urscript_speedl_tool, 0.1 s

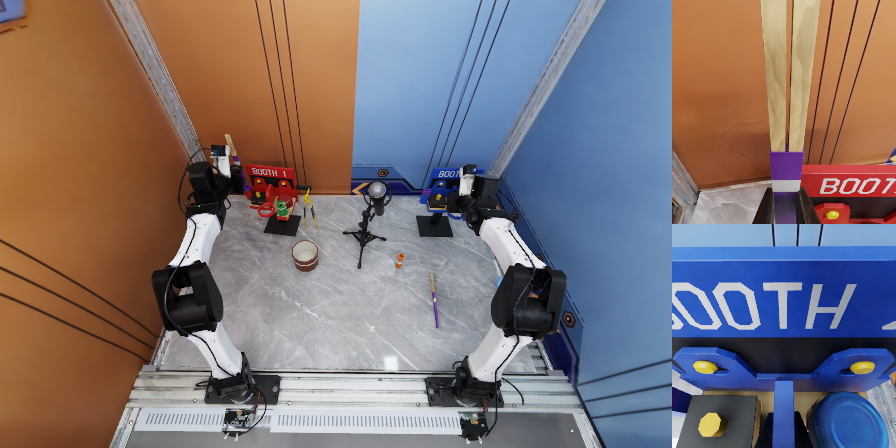R 395 666 656, 2 51 86, 100 1 -3, 10. L -318 573 690, 14 18 97, 99 0 -15, 14. Camera 892, 0 78 63, 100 1 0

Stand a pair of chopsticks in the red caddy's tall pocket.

speedl(in_tool([0.003, 0.000, 0.002, 0.00, 0.01, -0.03]), a=5) # right
rq_move(187) # right
speedl(in_tool([0.000, 0.000, 0.000, 0.00, 0.00, 0.00]), a=5) # left
rq_move(237) # left
